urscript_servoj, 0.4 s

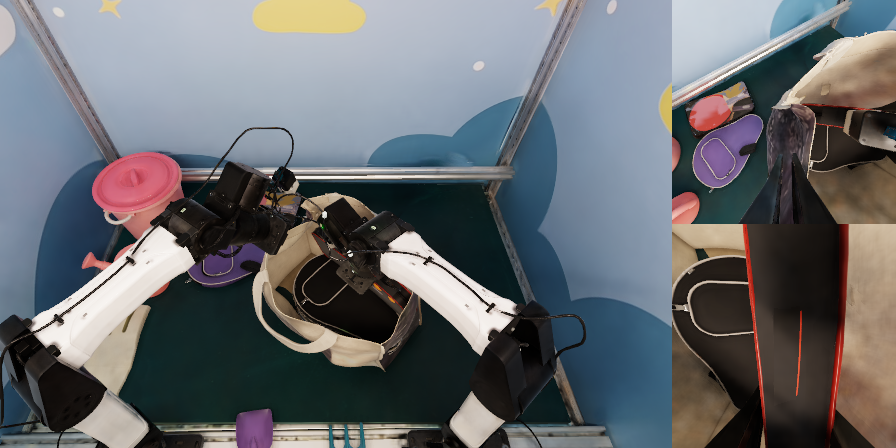R joints 39 94 88 -68 19 -11, 309 -128 202, 41 -10 -91, 65 -67 37, 42. L joints -36 93 95 -48 -1 1, 359 43 286, 57 -40 -72, -59 -80 -2, 11. Camera -120 -51 879, 63 -2 -77, -2 -100 1
servoj([0.6753, 1.6367, 1.5316, -1.1828, 0.3346, -0.1850]) # right
rq_move(145) # right
servoj([-0.6297, 1.6177, 1.6555, -0.8333, -0.0138, 0.0121]) # left
rq_move(226) # left

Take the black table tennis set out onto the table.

servoj([0.7116, 1.6458, 1.6414, -1.2998, 0.2631, 0.0400]) # right
rq_move(173) # right
servoj([-0.6311, 1.6124, 1.6446, -0.8498, -0.0088, -0.0052]) # left
rq_move(255) # left
